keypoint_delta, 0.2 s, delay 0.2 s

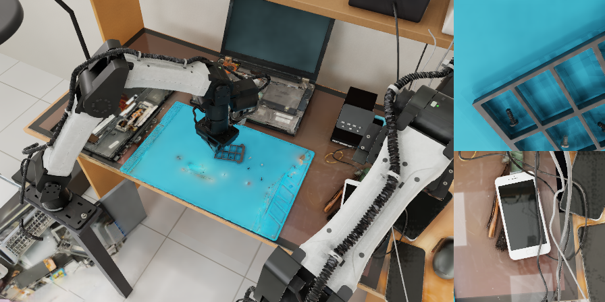R 291 504 357, 23 89 40, 85 1 -52, 94. L -27 778 611, -2 100 -2, 76 0 -66, 3. Camera 809, 0 79 61, 100 0 0

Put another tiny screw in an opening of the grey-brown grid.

R500500500496500502504500498 L502499498498501505505501499
